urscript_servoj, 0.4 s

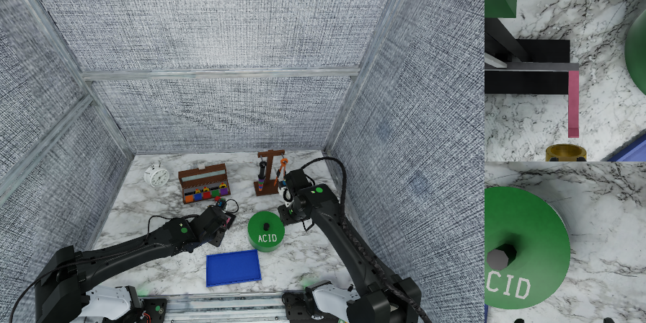R joints 15 75 68 -69 -1 -1, 251 -235 171, 24 8 -97, 26 -96 -1, 49. L joints -55 87 59 -33 -13 -24, 237 24 117, 46 -27 -85, -48 -88 1, 12. Camera -61 -66 846, 66 -1 -76, -3 -100 -1
servoj([0.2563, 1.3017, 1.1844, -1.1991, -0.0191, -0.0096]) # right
rq_move(121) # right
servoj([-0.9630, 1.5124, 1.0235, -0.5711, -0.2331, -0.4201]) # left
rq_move(222) # left

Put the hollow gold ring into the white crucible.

servoj([-0.0086, 0.9761, 1.0007, -1.0153, -0.0045, -0.0061]) # right
rq_move(118) # right
servoj([-0.7646, 1.2956, 0.8368, -0.6903, -0.3663, -0.6807]) # left
rq_move(255) # left
